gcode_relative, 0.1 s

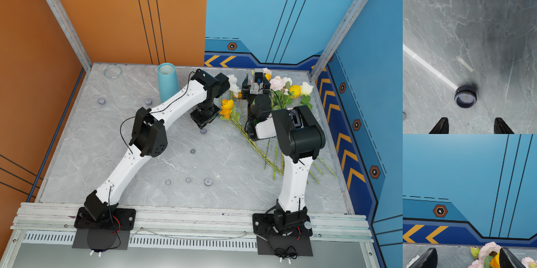R 529 -223 176, 99 -6 15, -8 -99 12, 59. L 373 -27 53, 1 -1 -100, 71 -70 1, 43. Camera -139 -12 837, 51 0 -86, 3 -100 2

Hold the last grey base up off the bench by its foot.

T1 G91 G1 X0.0 Y0.0 Z0.0 A0.0 B0.0 C0.0 S59.5
T2 G91 G1 X0.2 Y-0.2 Z0.6 A-0.1 B-0.1 C0.0 S43.9
